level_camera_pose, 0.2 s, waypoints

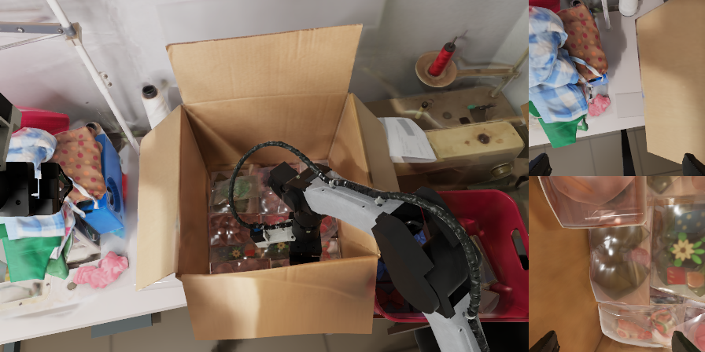R 77 820 224, -4 96 -27, 2 27 96, 81. L -327 460 222, -1 88 48, 100 1 1, 93. Camera 965, -1 89 46, 100 1 0
R519705306496596473502527596081 L418615305499588548600501501093

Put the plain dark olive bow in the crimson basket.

R518712304494596472493527596080
